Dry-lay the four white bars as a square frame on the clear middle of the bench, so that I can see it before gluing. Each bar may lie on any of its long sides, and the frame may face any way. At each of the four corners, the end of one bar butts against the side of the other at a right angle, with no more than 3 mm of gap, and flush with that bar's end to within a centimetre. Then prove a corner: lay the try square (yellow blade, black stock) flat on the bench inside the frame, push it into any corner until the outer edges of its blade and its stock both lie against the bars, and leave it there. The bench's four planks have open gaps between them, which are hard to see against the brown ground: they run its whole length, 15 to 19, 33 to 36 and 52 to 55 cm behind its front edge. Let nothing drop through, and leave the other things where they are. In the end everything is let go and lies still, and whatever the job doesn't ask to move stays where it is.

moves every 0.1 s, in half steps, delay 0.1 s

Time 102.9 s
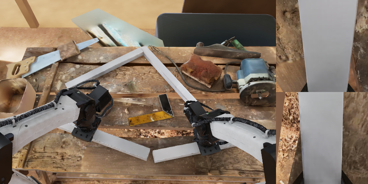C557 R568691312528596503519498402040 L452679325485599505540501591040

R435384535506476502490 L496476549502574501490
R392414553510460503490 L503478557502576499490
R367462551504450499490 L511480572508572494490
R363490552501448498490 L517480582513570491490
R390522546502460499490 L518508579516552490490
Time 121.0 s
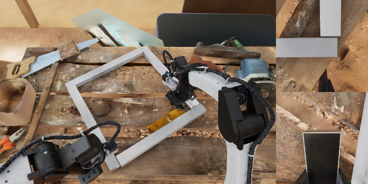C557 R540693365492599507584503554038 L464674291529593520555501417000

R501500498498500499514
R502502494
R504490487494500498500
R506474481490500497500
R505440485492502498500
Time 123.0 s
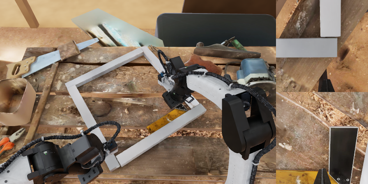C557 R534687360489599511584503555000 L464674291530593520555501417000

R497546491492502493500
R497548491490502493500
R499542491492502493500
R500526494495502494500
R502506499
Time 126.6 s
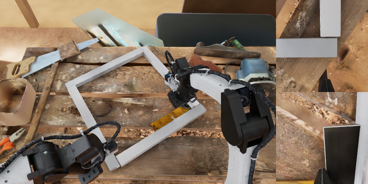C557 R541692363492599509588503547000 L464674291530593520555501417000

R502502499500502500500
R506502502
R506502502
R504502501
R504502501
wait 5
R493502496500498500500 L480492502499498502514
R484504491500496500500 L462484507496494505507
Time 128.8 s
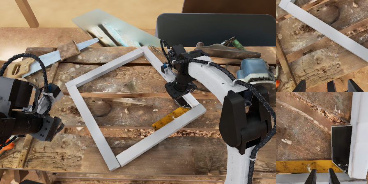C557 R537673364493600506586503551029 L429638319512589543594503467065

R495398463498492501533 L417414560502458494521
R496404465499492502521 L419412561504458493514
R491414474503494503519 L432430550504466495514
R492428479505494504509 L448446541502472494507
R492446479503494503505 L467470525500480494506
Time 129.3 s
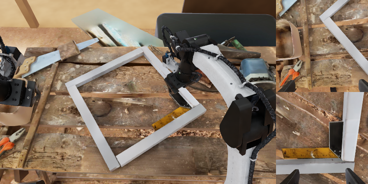C557 R537661363493600506586503551069 L412620332500587549600504493091

R490458478503494503500 L478480516500484494500
R489462480503494503500 L488494507499490496500
R489466482503494503500 L493498502499492496500
R489466482505494504500 L496504501499494496500
R488466484505494504500 L495502503499494496500
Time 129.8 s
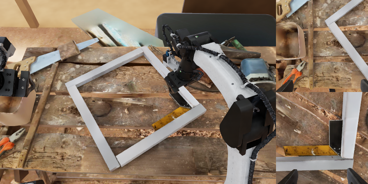C557 R537660362493600506586503551069 L410617334499587549600503497093

R490468486505496504500 L495502503501494496500
R491478489 L494502505501494496500
R494490494 L497502503
R497502497 L499502504
R498504499 L501502504
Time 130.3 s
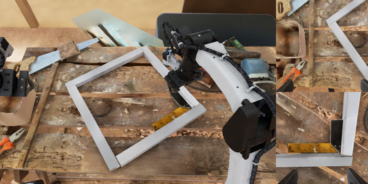C557 R536655361492599508585503553069 L410617334498587549600502500093

L501502504
L503502505
L503502505
L501502504
L501502504
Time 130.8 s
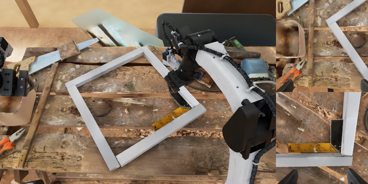C557 R536655360492599508585503553069 L410617334499587549600501500093

L501502504
L501502504
hold
hold
hold
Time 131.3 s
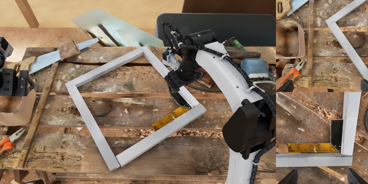C557 R536655360492599508585503553069 L410617334499587549600501500093

hold
hold
hold
hold
hold
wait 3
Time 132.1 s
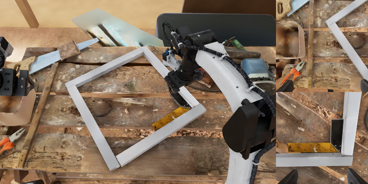C557 R536655360492599508585503553069 L410617335499587550600501500093

hold
hold
hold
hold
hold
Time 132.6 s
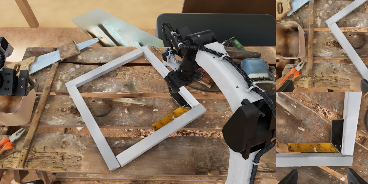C557 R536655360492599508585503553069 L410617335499587550600501500093

done
